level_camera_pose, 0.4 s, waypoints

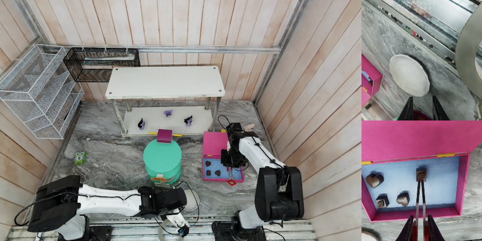R 233 802 387, 1 100 6, 99 0 -14, 19. L 1 832 221, 41 87 26, -75 49 -44, 24. Camera 882, 1 78 63, 100 -1 0
R558701347501600506599500486019 L500708305541587526425549456024

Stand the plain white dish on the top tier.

R558701347501600506599500485013 L498710305538589524422545456024
